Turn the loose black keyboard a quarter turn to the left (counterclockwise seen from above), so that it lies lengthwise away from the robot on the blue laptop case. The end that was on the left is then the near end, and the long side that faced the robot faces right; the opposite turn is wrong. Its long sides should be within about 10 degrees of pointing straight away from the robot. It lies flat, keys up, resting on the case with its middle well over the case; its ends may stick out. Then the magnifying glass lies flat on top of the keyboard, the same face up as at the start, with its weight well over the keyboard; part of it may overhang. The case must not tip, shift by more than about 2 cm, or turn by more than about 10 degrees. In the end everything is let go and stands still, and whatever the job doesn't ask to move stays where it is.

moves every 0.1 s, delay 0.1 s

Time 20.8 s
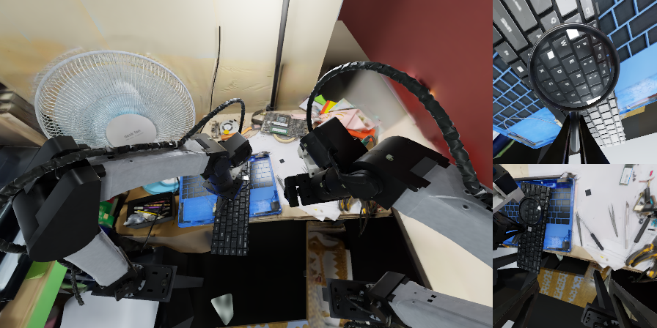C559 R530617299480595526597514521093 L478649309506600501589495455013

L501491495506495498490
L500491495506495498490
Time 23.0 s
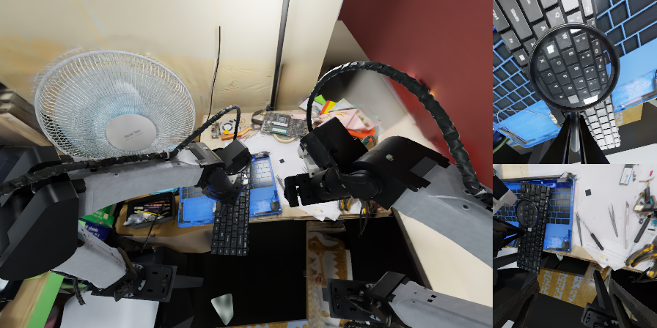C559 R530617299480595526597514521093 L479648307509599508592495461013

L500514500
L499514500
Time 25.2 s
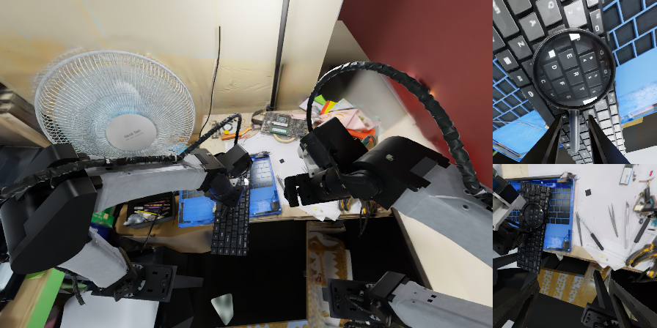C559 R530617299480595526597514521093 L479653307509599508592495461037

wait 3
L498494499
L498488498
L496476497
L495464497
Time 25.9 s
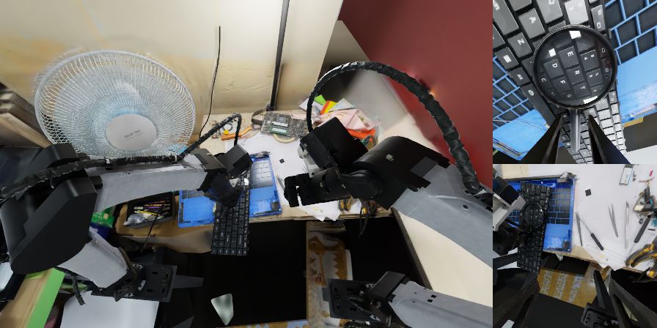C559 R530617299480595526597514521093 L479653307508599507592495461037

L484454495505501497500
L473450492508501495500
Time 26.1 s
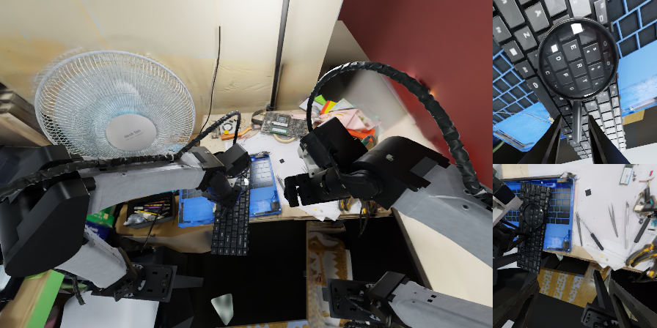C559 R530617299480595526597514521093 L478650306508599507592496461037

L462457488509502496500
L456467487508502498500
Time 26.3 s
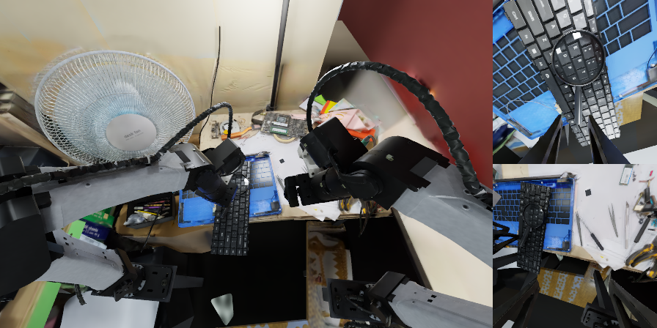C559 R530617299480595526597514521093 L474642305512599512592494460037

L460477488506502500500
L461479488506503500500
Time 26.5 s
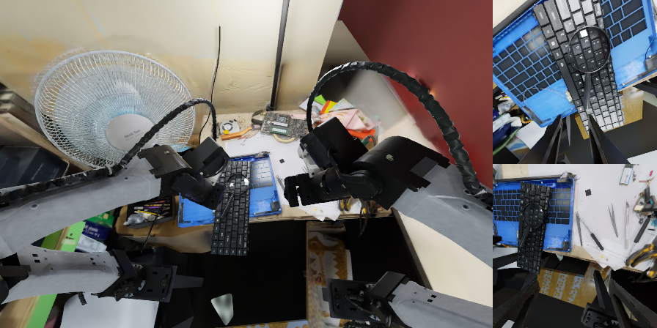C559 R530617299480595526597514521093 L468637302513598516592494460037

L461478489507503499500
L462478489507503499500
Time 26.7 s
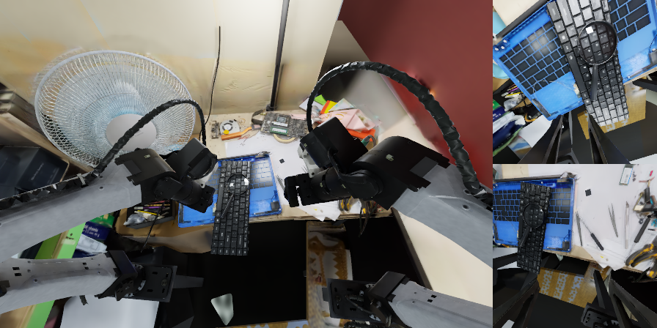C559 R530617299480595526597514521093 L462634300513597518591495460037

L464478489507503499500
L469482489506504499500
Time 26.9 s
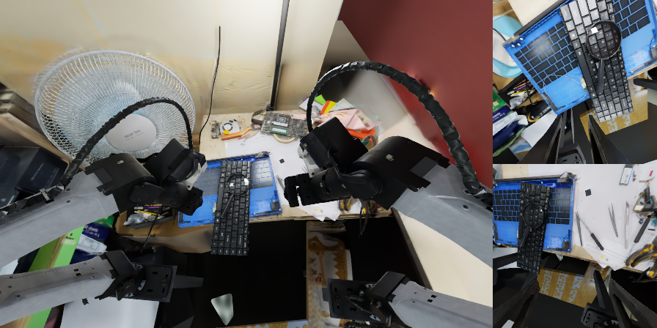C559 R530617299480595526597514521093 L456630299515596522591495459037

L472486489505504500500
L476488490504504500500
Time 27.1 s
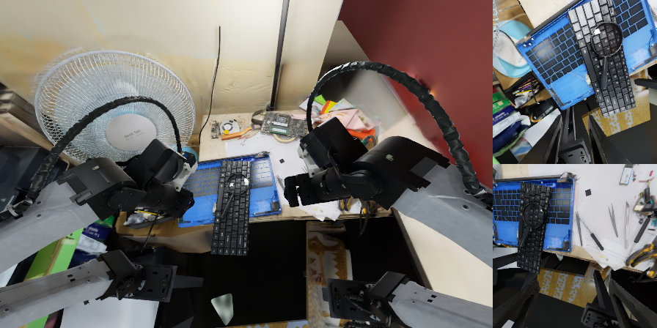C559 R530617299480595526597514521093 L451627298516595526591496459037

L485492493502503500500
L488493494502503500500
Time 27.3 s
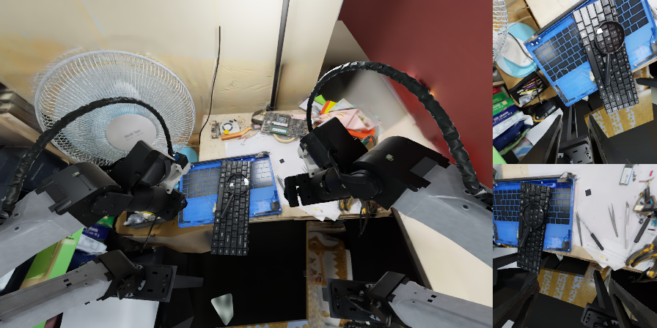C559 R530617299480595526597514521093 L448625296516595528591497458037

L490495494501503499500
L490494495502502498500
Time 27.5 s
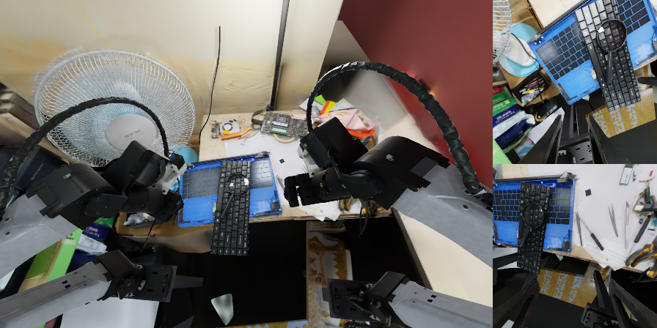C559 R530617299480595526597514521093 L446625296515595528591498458037

L491493495502502498500
L493493495502503498500
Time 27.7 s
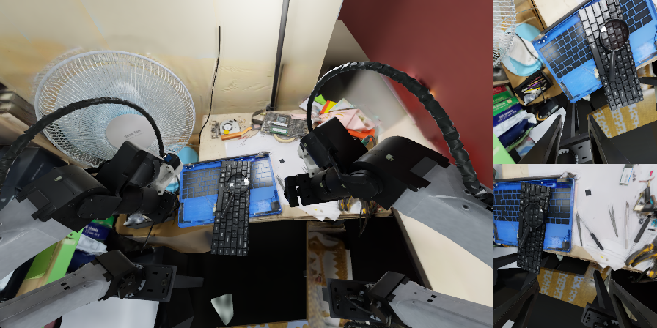C559 R530617299480595526597514521093 L444624295515594529591499458037

L494494495502503498500
L494493495502503498500
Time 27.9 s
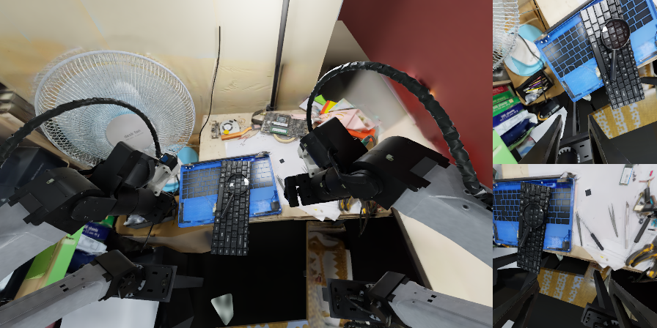C559 R530617299480595526597514521093 L442623295515594530591499458037

L496495495501503497500
L499496496501502497500
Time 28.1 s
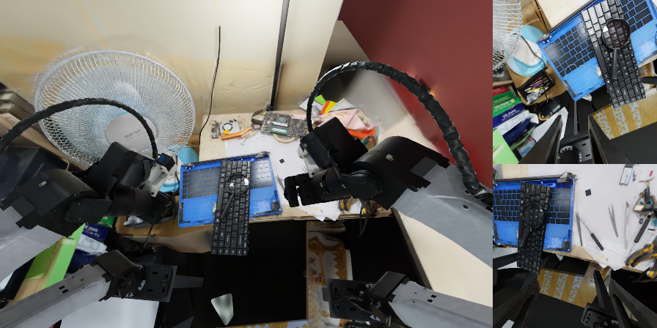C559 R530617299480595526597514521093 L441623295515594531590500457037

L501497497500502497500
L502498498500502498500
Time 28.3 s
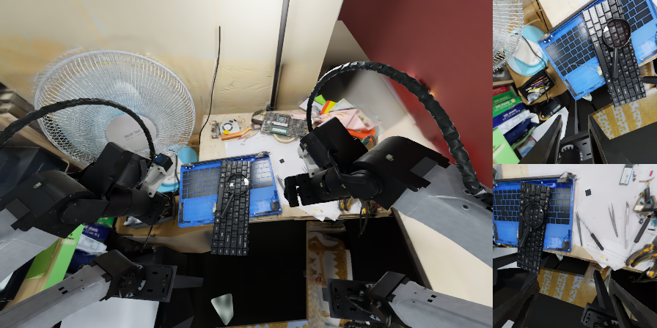C559 R530617299480595526597514521093 L440622294515594531590500457037

L503498498500502498500
L503497499501502497500
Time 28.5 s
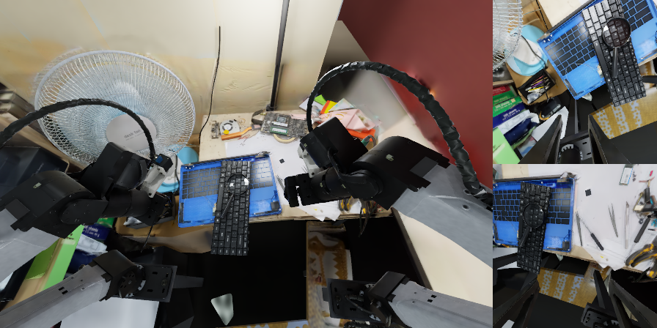C559 R530617299480595526597514521093 L440623294515594531590499457037

L502497499501502498500
L502498500
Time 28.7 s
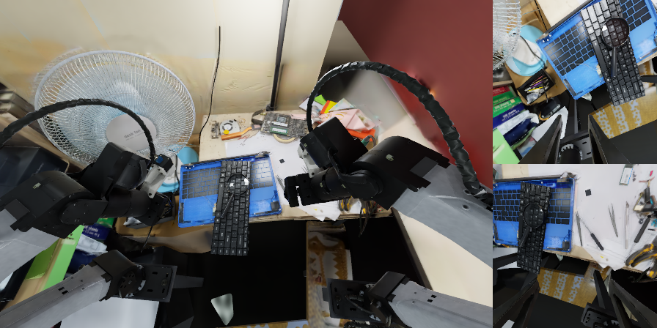C559 R530617299480595526597514521093 L441622294516594531590499456037

hold
hold
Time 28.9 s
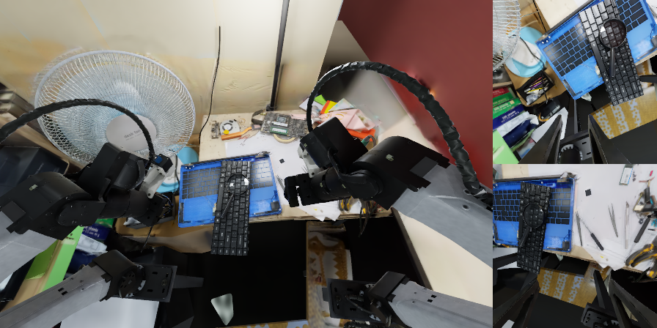C559 R530617299480595526597514521093 L441622294517594531589498455037

hold
hold
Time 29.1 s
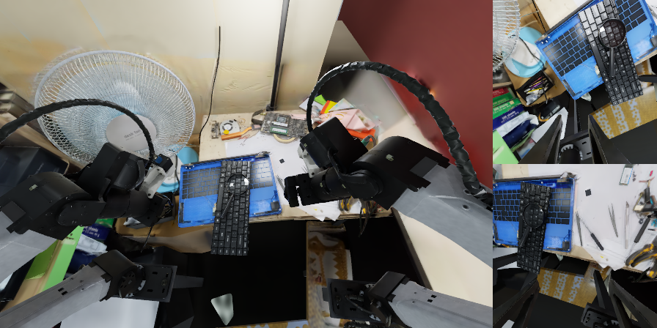C559 R530617299480595526597514521093 L441622294518594531589498455037

hold
hold
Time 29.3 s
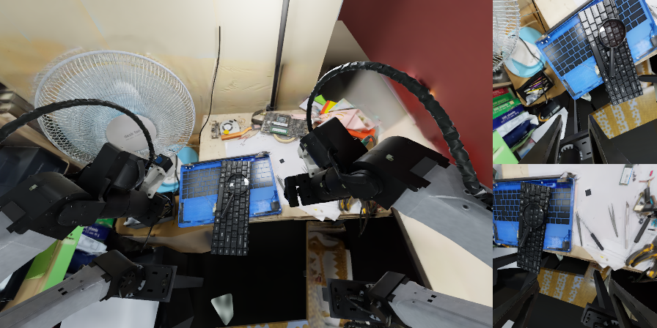C559 R530617299480595526597514521093 L441622294518594531589498455037

hold
hold
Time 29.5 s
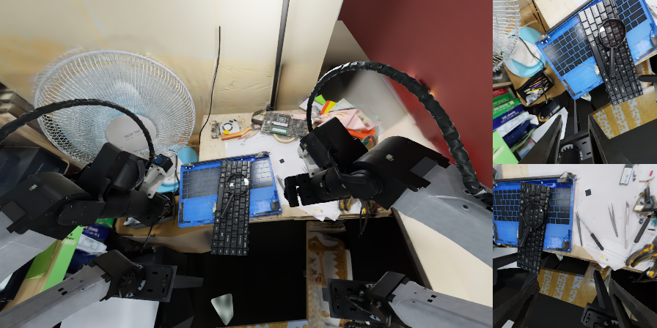C559 R530617299480595526597514521093 L441622294518594531589498455037

hold
hold
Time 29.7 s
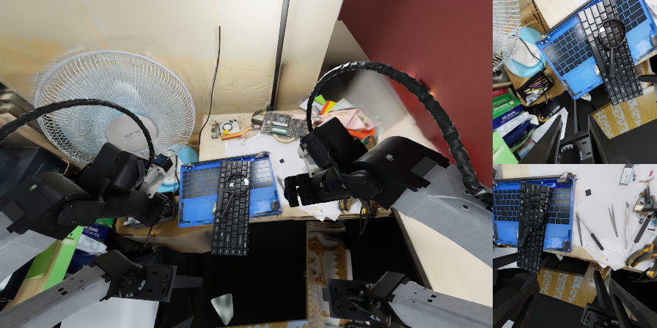C559 R530617299480595526597514521093 L441622294518593531589498455037

hold
hold
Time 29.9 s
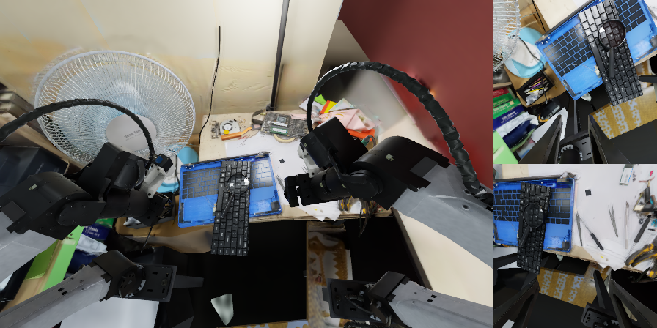C559 R530617299480595526597514521093 L441622294518593531589498455037

hold
hold
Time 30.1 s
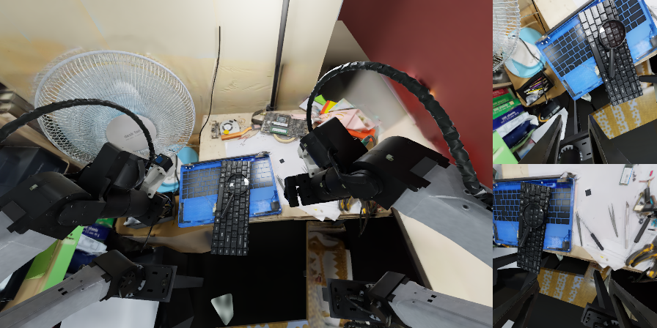C559 R530617299480595526597514521093 L441622294518593531589498455037

done
